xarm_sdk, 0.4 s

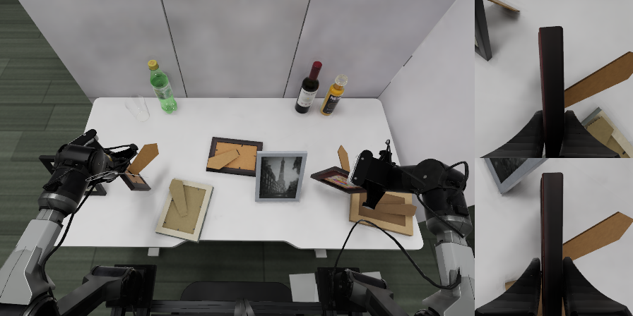R 258 -309 220, 34 24 -91, 90 -37 24, 14. L 272 330 214, 32 14 -94, 65 -75 11, 14. Camera 3 -5 848, 44 2 -90, 3 -100 -1
right.set_servo_cartesian([257.6, -308.8, 219.9, 165.4, -19.9, 72.8])
right.set_gripper_position(123)
left.set_servo_cartesian([272.0, 330.3, 213.9, 173.4, -19.0, 42.7])
left.set_gripper_position(122)

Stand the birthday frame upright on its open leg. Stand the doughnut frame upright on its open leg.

right.set_servo_cartesian([241.9, -297.0, 208.9, 164.0, -12.5, 88.6])
right.set_gripper_position(0)
left.set_servo_cartesian([238.9, 334.0, 231.0, 162.7, -12.3, 63.0])
left.set_gripper_position(0)
